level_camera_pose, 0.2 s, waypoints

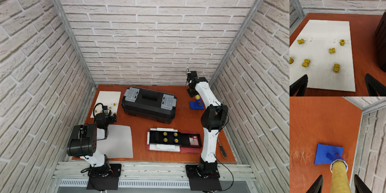R 411 728 625, 44 83 33, 85 -51 15, 47. L -279 832 496, -3 46 89, 100 -2 5, 93. Camera 895, 1 78 63, 100 -1 0
R603682406544583533585449515047 L430708374497546589600498505093

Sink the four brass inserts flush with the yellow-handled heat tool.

R603684406543584532585451516042
